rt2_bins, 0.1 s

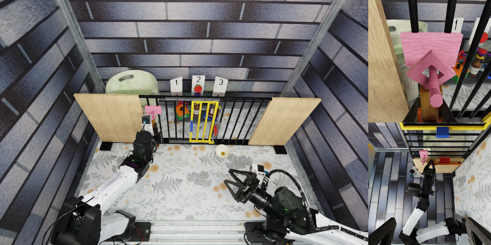R 134 -105 255, 62 78 -1, 0 -1 -100, 94. L 391 207 246, 99 -4 -16, -3 -100 2, 24. Camera -128 70 886, 64 -1 -77, 0 -100 1

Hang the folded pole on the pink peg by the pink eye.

0 128 128 128 128 128 128 1 128 128 125 128 128 128 255
